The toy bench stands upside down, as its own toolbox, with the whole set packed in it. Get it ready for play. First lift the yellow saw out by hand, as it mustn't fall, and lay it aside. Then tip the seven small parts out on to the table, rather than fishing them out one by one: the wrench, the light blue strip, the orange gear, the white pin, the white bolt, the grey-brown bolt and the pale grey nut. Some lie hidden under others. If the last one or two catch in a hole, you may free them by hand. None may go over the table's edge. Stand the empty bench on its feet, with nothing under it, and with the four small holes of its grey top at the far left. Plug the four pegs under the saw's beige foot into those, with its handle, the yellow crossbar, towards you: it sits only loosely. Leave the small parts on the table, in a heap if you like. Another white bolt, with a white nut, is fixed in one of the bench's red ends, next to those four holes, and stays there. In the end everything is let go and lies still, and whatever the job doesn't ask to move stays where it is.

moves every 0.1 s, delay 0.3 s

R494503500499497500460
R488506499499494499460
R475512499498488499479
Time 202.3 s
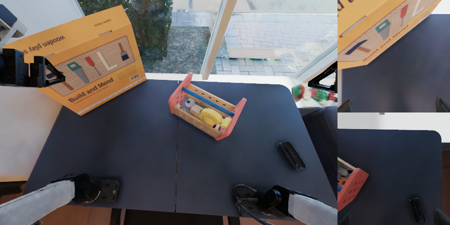C564 R599562296504588547600499494092 L421561304503587548600500494092

R465514498498483498500
R471507498500485497500
R470506497501484497500
R467508498501483496500
R469509497500484497500
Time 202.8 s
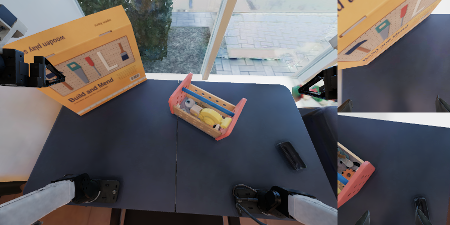C564 R588569296496591542599500510050 L421561304503587548600500494092

R469510497500483497500
R467511498500482496500
R469509498500483496500
R469511498500483497500
R468514499499483497500
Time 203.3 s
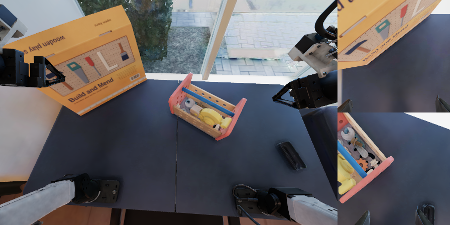C564 R575574295489592537595499531050 L421561304503587548600500494092

R470514499499484497500
R469516500498483497500
R467518501498482496500
R469519500498483497500
R472517500498485497500
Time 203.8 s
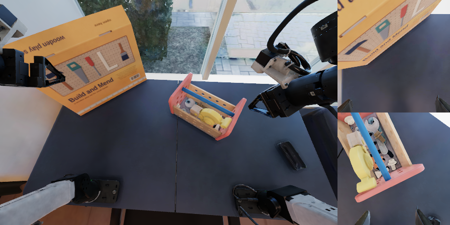C564 R562579293483594531585498552050 L421561304503587548600500494092

R477513500499487498500
R479511500499488498500
R483510500499490498500
R485508501500492498500
R488506501500493499500
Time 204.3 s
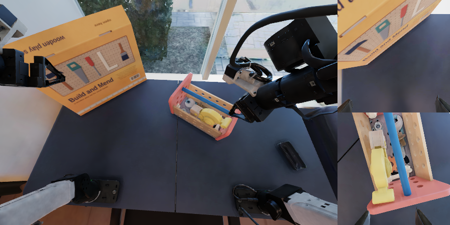C564 R550587293481595523573498568050 L421561304503587548600500494092

R490505501500494499500
R490505501500494499500
R489505501501494499500
R489505501501494500500
R491505501500495499500
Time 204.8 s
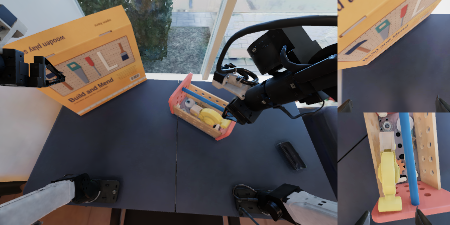C564 R547589293480596521568498573050 L421561304503587548600500494092

R494504501500496499500
R495502501500497500500
R496500501
R496500501
R496500501
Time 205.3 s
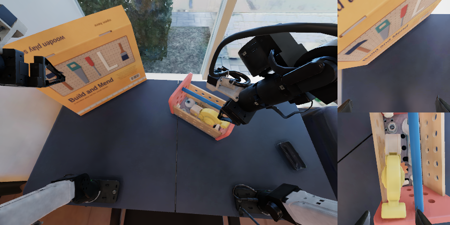C564 R545590293480596519566498575050 L421561304503587548600500494092

R497500500
R498500500
hold
hold
R497505501
R496509502
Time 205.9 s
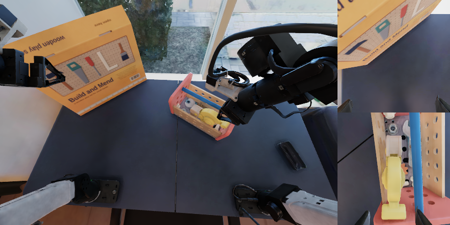C564 R544590293480596520564498577050 L421561304503587548600500494092

R495519502500501501500
R495524502
R497519500
R498516500
R497514502
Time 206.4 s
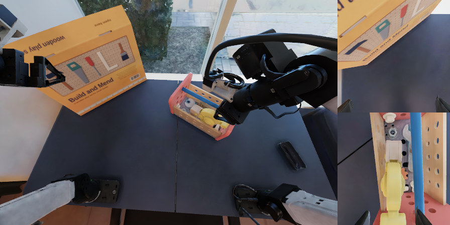C564 R542595295479595522563497577050 L421561304503587548600500494092

R498516501499503501500
R498514501499503501500
R499511500498503500500
R499509500498503500500
R499510501499503500500
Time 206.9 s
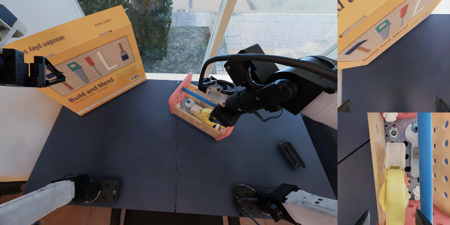C564 R541602295478595522563497578050 L421561304503587548600500494092

R500507500499503501500
R500507500499503500500
R499507500499503500500
R500506500498503500500
R501504499498503500500
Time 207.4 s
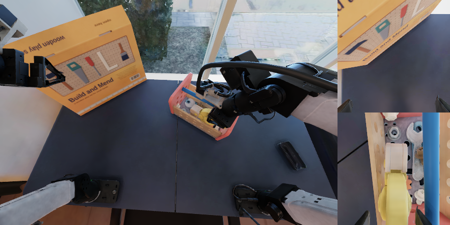C564 R540605296478595522563497578050 L421561304503587548600500494092

R502502500499503500500
R502501500499503501500
R502501500499503501500
R501500500499503501500
R501500500
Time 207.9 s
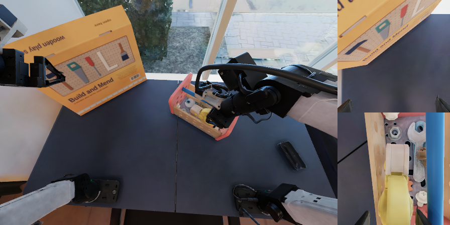C564 R540606296478595521563497578050 L421561304503587548600500494092

hold
R501500500500501500460
R501499500500501500460
R500500498499500500461
R500500498499500500461
R500500498499500500461
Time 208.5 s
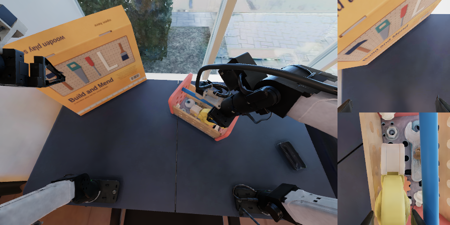C564 R540606297479595522565497576040 L421561304503587548600500494092

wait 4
R499495501
R498490503
R495477507502499501490
R491465513504499503490
R488450515509499509490
R488442516514499513490
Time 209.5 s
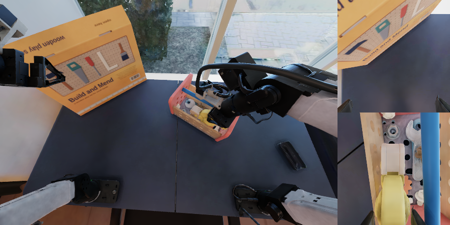C564 R540604295480596518565499576040 L421561304503587548600500494092

R491439511517499517490
R496434507520499520490
R499434505523499523490
R501440502523498523490
R498454495519498520490
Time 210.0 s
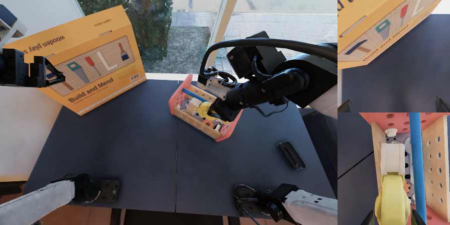C564 R538587298465588531565500576040 L421561304503587548600500494092

R493464492516498518490
R478474492512501513490
R468480491509504510490
R467487493506506507490
R470491496504510504490
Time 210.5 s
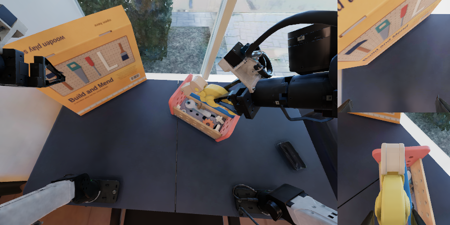C564 R533572297445568548565498576040 L421561304503587548600500494092

R471491499504512503490
R466491501505513503490
R477492507505513502490
R476492509505514503490
R472489509507514504490
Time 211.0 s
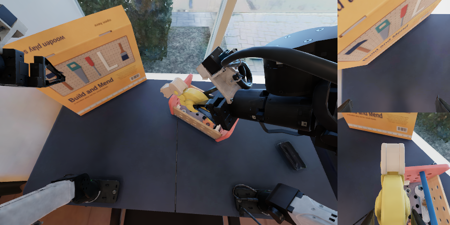C564 R518571291442565550565500576040 L421561304503587548600500494092

R463489507507513504490
R476486509507511504490
R477486512508512505490
R473488513508512506490
R464495511508511506490
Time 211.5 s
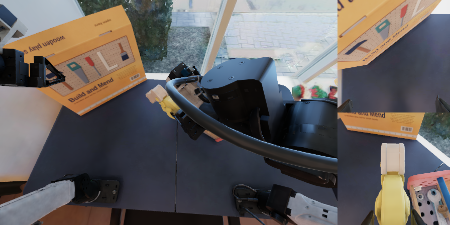C564 R504577289448566555572499570040 L421561304503587548600500494092

R475494511507509505490
R476494511507510505490
R472494512507510506490
R464500510507509506490
R473497510506508505490
